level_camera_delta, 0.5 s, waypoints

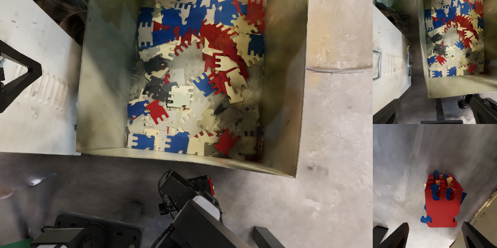R -11 686 -102, -1 100 0, -24 0 97, 72. L -239 212 110, 10 89 44, 99 -3 -16, 92. Camera 803, -8 98 17, 100 8 0

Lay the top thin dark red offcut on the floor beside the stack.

R496524511501498499499
